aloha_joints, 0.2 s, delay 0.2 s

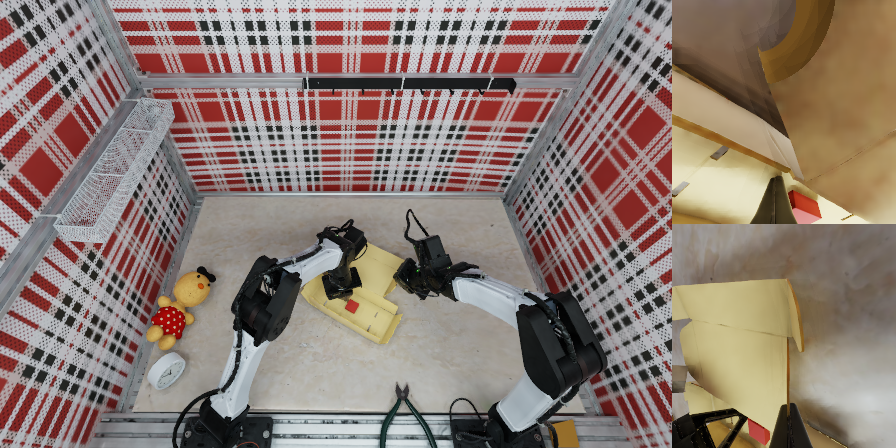R joints 23 99 58 -17 -10 59, 368 -117 73, 42 37 -83, -43 -73 -54, 1. L joints -35 129 99 -58 9 -50, 342 36 16, -7 -14 -99, 26 -96 12, 0. Camera -96 57 911, 62 1 -78, 1 -100 0
[-0.612, 2.259, 1.728, -1.013, 0.157, -0.868, 0.00, 0.400, 1.728, 1.011, -0.288, -0.173, 1.027, 0.02]

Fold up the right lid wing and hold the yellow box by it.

[-0.615, 2.267, 1.707, -1.000, 0.142, -0.873, 0.00, 0.429, 1.699, 0.971, -0.279, -0.217, 1.017, 0.00]
